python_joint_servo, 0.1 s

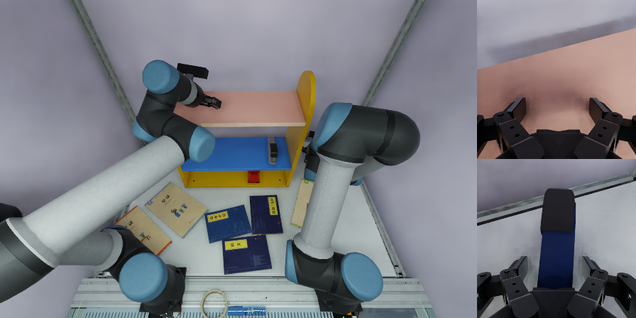R joints -196 -55 122 -192 -92 3, 631 -354 29, 54 -19 -82, -33 -94 -1, 68. L joints -216 -106 113 -139 -79 -12, 519 152 432, 65 -23 -73, -34 -94 0, 78. Camera -133 32 898, 64 1 -77, 0 -100 -1
right.servo_j([-3.422, -0.964, 2.130, -3.347, -1.603, 0.051])
right.gripper.move(0.068)
left.servo_j([-3.772, -1.843, 1.973, -2.435, -1.380, -0.211])
left.gripper.move(0.078)

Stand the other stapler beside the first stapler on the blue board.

right.servo_j([-3.423, -0.952, 2.124, -3.353, -1.603, 0.051])
left.servo_j([-3.773, -1.838, 1.980, -2.428, -1.380, -0.211])
